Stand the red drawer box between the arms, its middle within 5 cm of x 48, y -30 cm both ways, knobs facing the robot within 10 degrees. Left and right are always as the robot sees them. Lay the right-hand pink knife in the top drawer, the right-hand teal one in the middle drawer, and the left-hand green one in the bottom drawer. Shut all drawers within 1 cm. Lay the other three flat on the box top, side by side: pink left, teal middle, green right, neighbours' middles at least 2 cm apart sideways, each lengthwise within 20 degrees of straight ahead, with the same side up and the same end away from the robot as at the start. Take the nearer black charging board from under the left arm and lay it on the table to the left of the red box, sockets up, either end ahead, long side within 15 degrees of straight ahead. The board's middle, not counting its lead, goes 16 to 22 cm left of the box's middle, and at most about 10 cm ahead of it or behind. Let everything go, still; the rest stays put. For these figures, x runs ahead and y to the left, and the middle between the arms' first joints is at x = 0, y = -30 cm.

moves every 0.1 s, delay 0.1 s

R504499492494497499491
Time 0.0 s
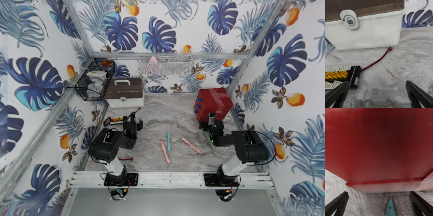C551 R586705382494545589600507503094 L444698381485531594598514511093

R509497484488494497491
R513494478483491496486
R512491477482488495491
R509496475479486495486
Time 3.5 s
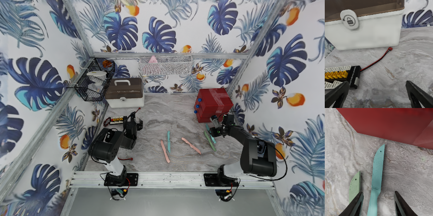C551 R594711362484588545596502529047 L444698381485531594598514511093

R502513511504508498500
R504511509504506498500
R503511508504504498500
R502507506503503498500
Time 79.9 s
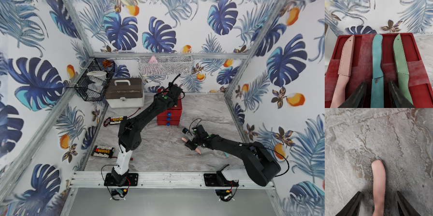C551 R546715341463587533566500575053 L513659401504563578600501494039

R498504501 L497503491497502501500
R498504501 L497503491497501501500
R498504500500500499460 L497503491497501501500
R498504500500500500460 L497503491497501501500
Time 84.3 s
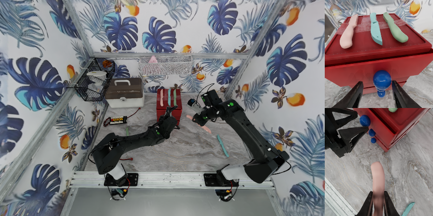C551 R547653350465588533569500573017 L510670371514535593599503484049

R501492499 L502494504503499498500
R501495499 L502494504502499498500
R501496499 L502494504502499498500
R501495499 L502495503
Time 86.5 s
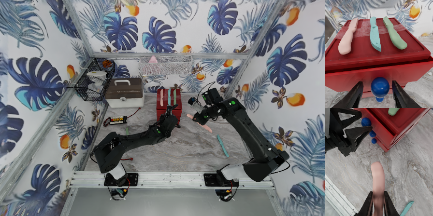C551 R547651350465588533568500573017 L511668373513533593599501485049

L502501508
L502501504
L502501502500501500460
L502501501500501500460
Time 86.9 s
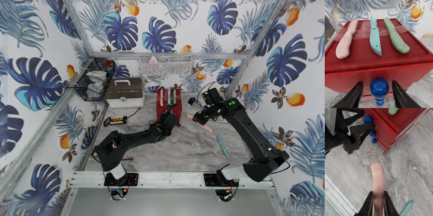C551 R547651350465588533568500573017 L511669375512533594599502487049

L502501501500501500469
L501501501500501500472
L501500501500501500472
L501501501500501500472
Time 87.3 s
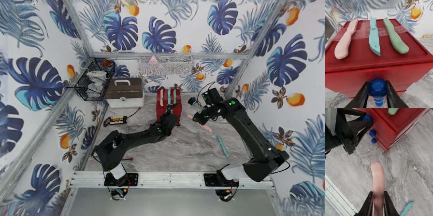C551 R547651350465588533568500573017 L511669375513533594599501486028

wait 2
L501500493
L501501485
L500501471
L498502458
L497502462
L497502459
L498502457
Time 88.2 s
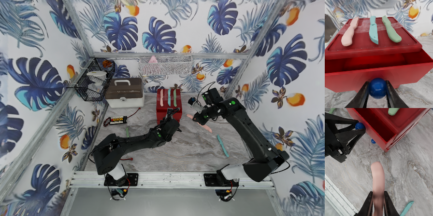C551 R547651350465588533568500573017 L511669367512532594599501487028

L497503460
R486500505500501500490 L497503460
R472500510 L497503461
R463500516 L496503459
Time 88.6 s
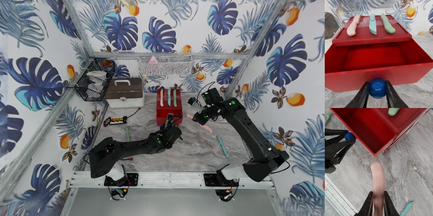C551 R545650350464588533568500574017 L511669357512531594599501487028

R459501521500504500490 L496503458
R460501524501506500490 L496503459
R460499524502507500490 L496503460
R459498524503507500490 L496503465
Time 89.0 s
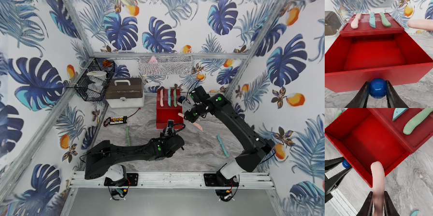C551 R532651354464589530566502575017 L511669346512531594599501487028

R458499525503507500490 L495503470
R460500524502507500490 L495503474
R463502522501507500490 L496502481
R468503518500507499490 L496502487
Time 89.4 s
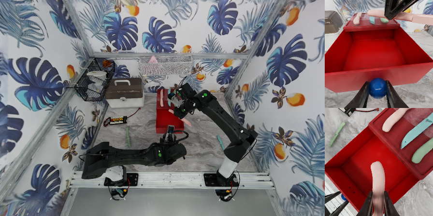C551 R518650360463587532568501574017 L511669338512530595599501487028

R474504515500506498490 L496501492
R479505512500505498490 L496501493
R484506509499505497490 L496502493
R492507506499505497490 L496502493
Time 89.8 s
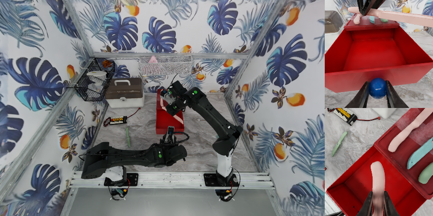C551 R508650364463587533569502572017 L511669337512530595599501487028

R494510505499504497490 L496501493
R497514504499504497490 L496501493
R496515505500503497490 L496502494
R494518506500503497490 L496502494
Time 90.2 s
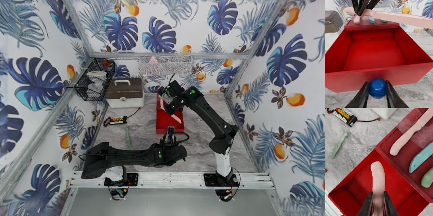C551 R507650365464587533570502571017 L511669337512530595599501487028

R492517507501503498490 L496502494
R491514509502503499490 L496502494
R492511509502503500490 L496502494
R493508509502503500490 L496502494
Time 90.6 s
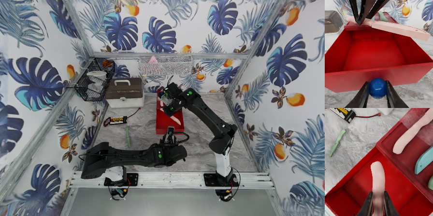C551 R506654364466588532570502571017 L511669337512530595599501487028

R495507508502503500490 L497502496
R495506507502503499490 L497502497
R496506507501503499490 L497502497
R496506506501503499490 L497502497
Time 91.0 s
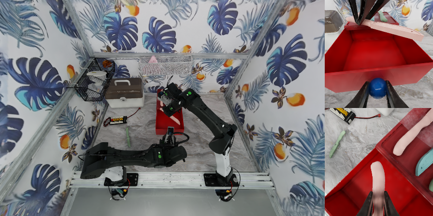C551 R505654365465588532570502571017 L511669336512530594599501487028

R496506506501503499490 L497503497
R496506506501503499490 L497503497
R496505506501503499490 L497503497
R496506506501503499490 L497503497
R496504506 L497503497
R497502505 L498503498
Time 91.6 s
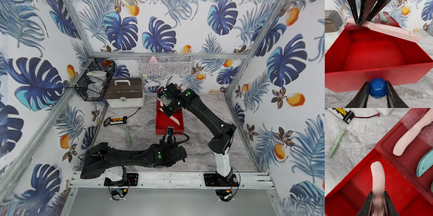C551 R505655365466588532571502570017 L511669336512530594599501487028

R497502505 L498503499
R498502504 L499503500
R498502504 L499503500
R497502504 L499503500
R497502504 L499503500
R498502504 L499503500
R498502504 L499503500
R497502504 L499503500
R498502504 L499502500
R498502504 L500502500
R498502504 L500502500
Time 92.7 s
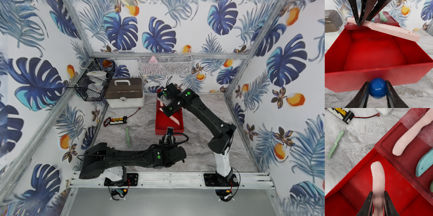C551 R505655365466588533571501570017 L510669336513531594599501486028

R498502504 L500502500
R498502504 L500502500
R498502504 L500502500
R497502504 L500502500
R497502503 L500502500
R498502503 L500502500
R498502503 L500502500
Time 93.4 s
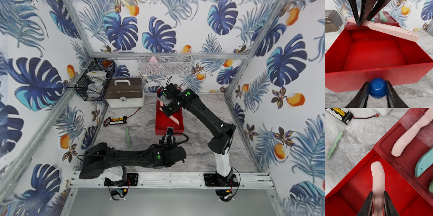C551 R505655366467588533572501570017 L510669336513531594599501486028

R498501503 L500502500
R498501503 L500502500
R497511502501498500490 L500502500499500501522
R497521502501496500490 L500502500499500501522
R498532501501497500490 L501501500500500501520
R499526500503497503490 L501496501
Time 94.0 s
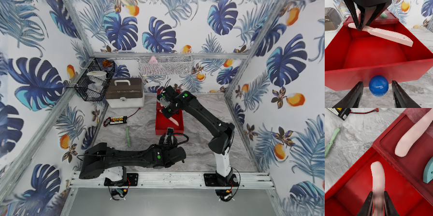C551 R505663366470590530572500570017 L510670335513534593599503485048

R497514502506498506490 L501494502503498498500
R495505504507498508490 L501494503503498498500
R494500505507498508490 L501493503503498498500
R495501505506498506490 L501493503503498498500
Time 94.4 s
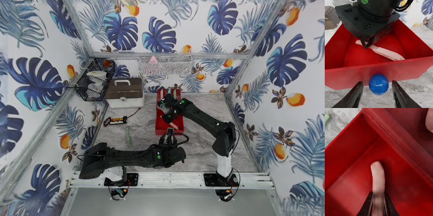C551 R506675365471591529571500570017 L510671335514535593599503484049

R497496503505498505518 L501493502503498498500
R499496502503498503518 L501492502504498498500
R501495500502498502516 L501492503504498498500
R501493499502498502500 L501492503504498498500
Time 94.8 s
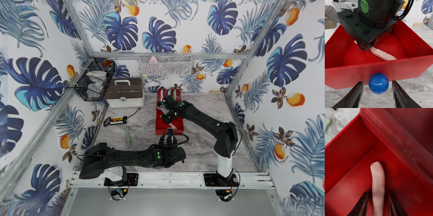C551 R504677366468589533571500570033 L510671335514535593599503484049

R501493499502498502500 L501492503504498498500
R502493498 L501492503504498498500
R502492498 L501492503504498498500
R503492498 L501492503504498498500
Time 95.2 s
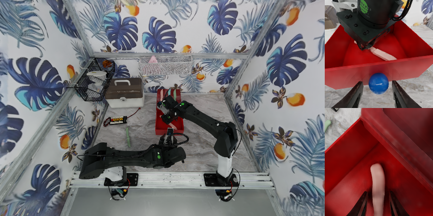C551 R504677367467588533571500570033 L510671335514535593599503484049

R503477498 L501492503504498498500
R502462498 L500493503504497499500
R502450498 L499494503503498499500
R503449498 L499496502502498500500
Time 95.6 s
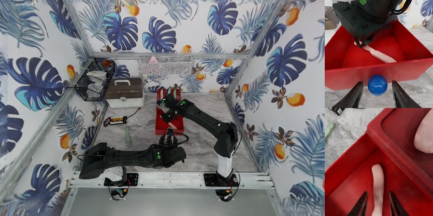C551 R503669367465587535571500570033 L511670335514534593599502484049

R507462494497498496500 L499496502
R509474492494498493500 L499496501
R525488486493498492500 L499496501
R540498480493499493500 L499496501
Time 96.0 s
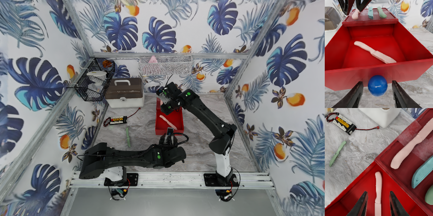C551 R501651369461583539571500571033 L511670335514533593599502485049

R551503474493499493500 L499496502
R542493481496499497500 L499496502
R538482483 L499496509
R538484482501497502500 L500496515
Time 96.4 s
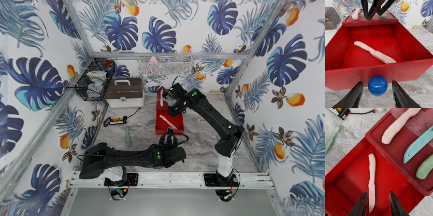C551 R513653364467588534571499570033 L511670335514533593599502485049

R544492480500497500500 L500497520
R534491485501497501500 L501498518
R531495488502499502500 L502499524
R532504487501500502500 L503499531
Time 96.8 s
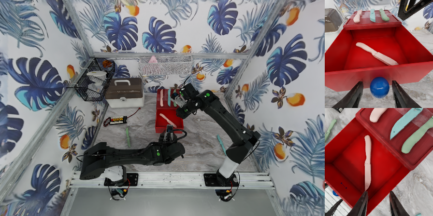C551 R526651359468589534572499570033 L510669340513533594599502486049

R539512486501502502500 L504498539
R528505491502502503500 L505498530
R525504492504503504505 L507498529
R524508493504504504505 L509496530501503499500
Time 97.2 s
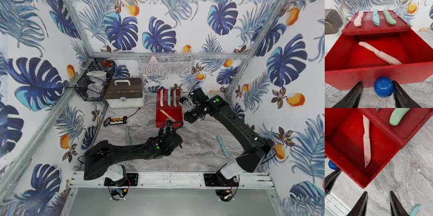C551 R537655355471589534575500566034 L509670350510533594599503488049

R532517490502505502500 L509495537501503498500
R527511493502504502500 L509493531501503498500
R526509494503504503500 L511488532502503497500
R527512494504504503500 L511487534502503497500
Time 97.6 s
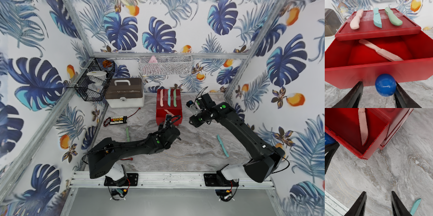C551 R546661352473589536579500561038 L508672358509534593599505488049

R533518491503506502500 L511487540502503496500
R525512492503504502500 L511487533502503496500
R524512493503504503506 L511487526503503496500
R526514493503504503506 L511487522503503496500
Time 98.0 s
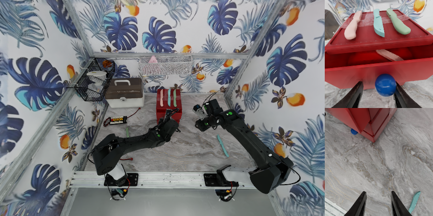C551 R557667350476589539584499554039 L508672368509535593599505488049

R533520490502506502500 L511487523503503496500
R524514492502503502500 L510487520503502495500
R523513493503503502500 L510487519503502495500
R525515493503503502500 L510487519503502495500
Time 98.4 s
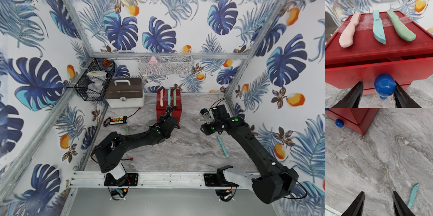C551 R566673347479589541588500547043 L509672372510536593599505488049

R532521490502505501500 L510487521503502496500
R524515491502502501500 L509487518503502496500
R522515492503502501505 L509488513503502496500
R524516492503502502505 L509488509503502496500
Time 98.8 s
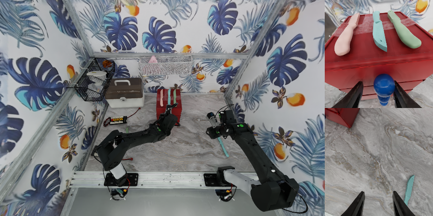C551 R577679344482588543592500539044 L509672376510536593599505488049

R531521490502504502500 L509488509503502496500
R523516492502502502500 L509488509503502496500
R521516493503501501500 L507484498503502496500
R522517492503501501500 L506480486503502496500
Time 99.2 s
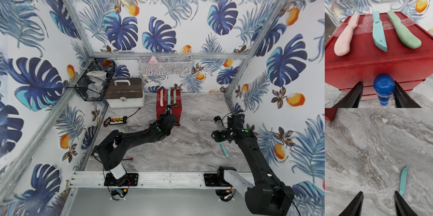C551 R588686341486588545595500530047 L509672376510536593599505487049

R528521490503503501500 L504477475503502496500
R522516492 L501477476503501496500
R521516493503500501506 L492490479503499496500
R523516494504500501506 L485505484502498497500
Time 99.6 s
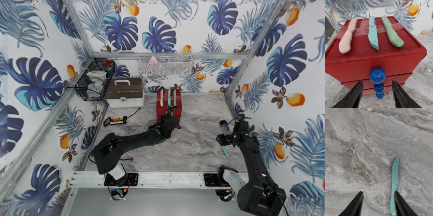C551 R597692338490588545598500522049 L511667370514534593599503484049

R528521492503502502500 L480517484501498498500
R520518493 L486507489502498497500
R511520497503498501500 L500507495504498494500
R505521499503496501500 L510508500505499493500
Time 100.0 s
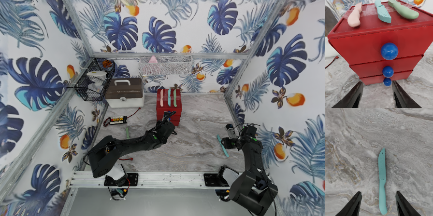C551 R607698335493588547599500514053 L505676365511537592599507485049

R503523499503497501500 L513516501504499493500
R504520499503498502500 L512521503503499495500
R502512501503498501500 L509513503503498495500
R500505502503497501500 L508504508504498495500
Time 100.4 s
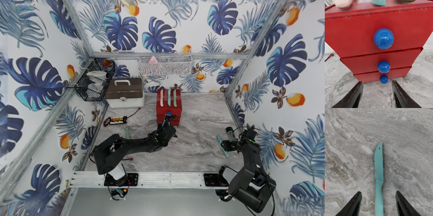C551 R609705334493588547599500515053 L507683364512536592599506484049

R497502502503497501500 L507499511504498494500
R495502500502497502500 L506500513503499495500
R495502499501498503500 L506500513503499496500
R494503498501498503500 L505498514502499496500
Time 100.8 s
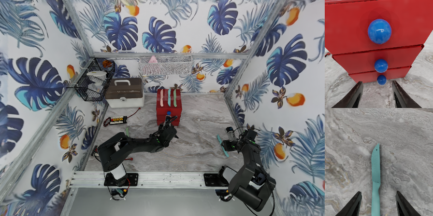C551 R610705335494587548599498515053 L508685365512535593599505485049

R494503498501498503500 L507497514502500496500
R494502498501498503500 L508496513502501496500
R494502498501498503500 L510495513503501496500
R494502498501498503500 L510494511503501496500
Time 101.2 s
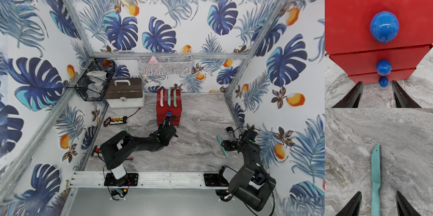C551 R610705335494587548599498515053 L508688368511535593599504487049

R494502498501498503500 L509492509502501497500
R494503498501498503500 L508491508502501496500
R494503497500498502500 L508490507502501496500
R495502498 L507492506502501497500
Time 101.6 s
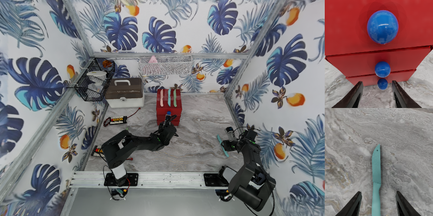C551 R610705335493587549599499516053 L508688369511535593599504487049

R496501498 L507492506502501497500
R496501498 L507492506502501497500
R497501498 L507492506502501497500
R496501498 L507492506502501497500
R496501498 L506493505502501497500
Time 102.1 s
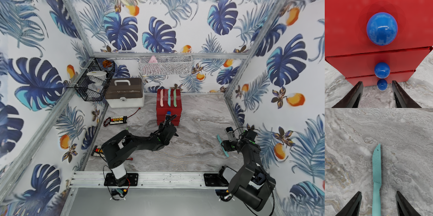C551 R610706335493587548599499516053 L509687369512534593599503486049

R496501498 L504496504
R497501498 L502499502
R497501498
R496501498
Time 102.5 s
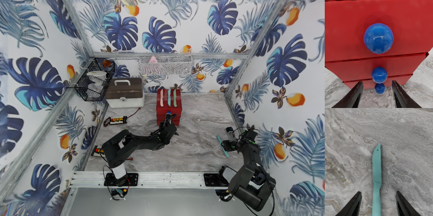C551 R610706335493587548599499516053 L510686370513533594599502486049

R496501498
R496501498
R496501498
R496501498
R496501498
R497501498
R497501498
R498500499
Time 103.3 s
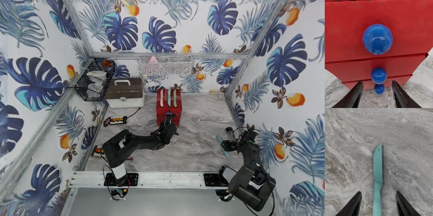C551 R610706335492587549599500517053 L510686370513533594599501486049

R498500499
R498500499
R499500498
R497509508500499501500 L500500506
R494517518 L501500512
R495523518 L502501516500501500500
R500521514 L503501516
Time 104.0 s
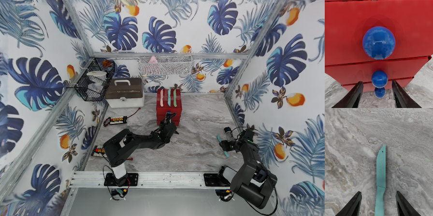C551 R607709337489588547598502520053 L510686373513533594599501486049

R507516510503503498500 L503502514
R508514509503503497500 L504503513
R508510507502503498500 L504502508
R507505506502503498500 L502500506
